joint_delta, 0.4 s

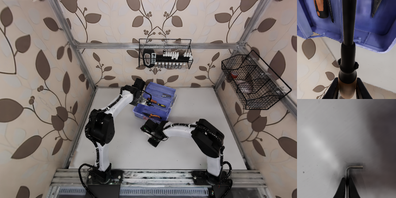R joints 56 113 69 -35 0 1, 217 19 14, 12 17 -98, 81 -58 -1, 5. L joints -25 113 101 -51 -20 89, 460 154 172, 53 13 -84, -81 37 -45, 26. Camera -127 45 885, 64 1 -77, 1 -100 -1

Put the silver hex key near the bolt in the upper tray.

R498514493498502498495 L468594610556472464494
